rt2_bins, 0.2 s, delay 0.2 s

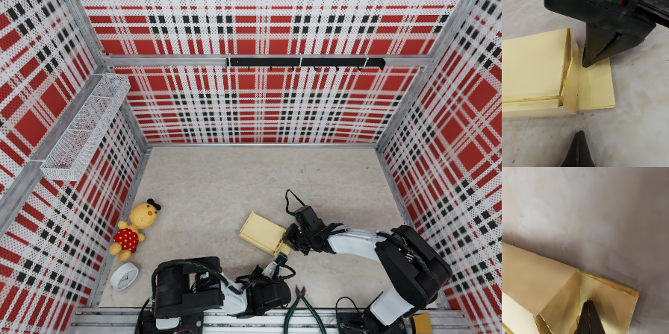R 263 -71 16, 25 44 -86, -42 -75 -51, 0. L 177 -12 18, 79 -31 -53, -49 -84 -22, 0. Camera -96 57 911, 62 1 -78, 1 -100 0

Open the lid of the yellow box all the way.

0 128 128 128 128 128 128 255 130 125 126 128 127 127 255
